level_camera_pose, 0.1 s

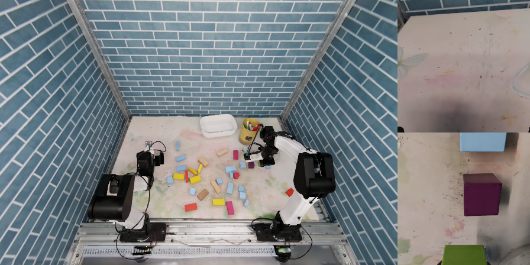R 358 815 452, 2 100 3, -1 -3 100, 29. L -260 787 502, -13 40 91, 99 11 10, 94. Camera 884, 1 77 64, 100 -1 0
R590704363502600503499497600029 L435697375487540591599511510094

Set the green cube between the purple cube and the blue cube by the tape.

R591705365500600506499494600016
